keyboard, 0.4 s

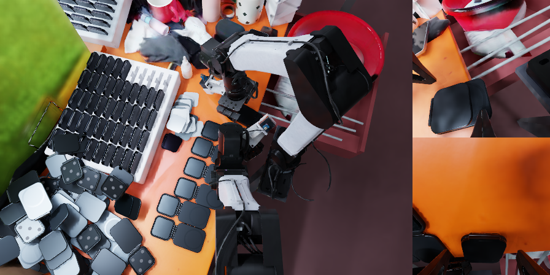R 100 739 319, 19 97 -12, 52 0 86, 78. L 139 753 260, 48 53 70, 69 26 -68, 0. Camera 770, 0 96 29, 100 0 0

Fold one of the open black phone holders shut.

L> a1 f3 s2 k1
